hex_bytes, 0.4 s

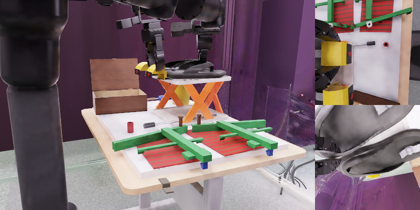R 180 103 1141, 5 76 65, 3 -65 76, 11. L -5 118 1025, 11 99 5, -41 0 91, 54. Camera 336, 0 24 97, 100 0 0

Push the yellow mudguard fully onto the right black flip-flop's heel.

800800800800800800FFF7C3802801800800800DBC
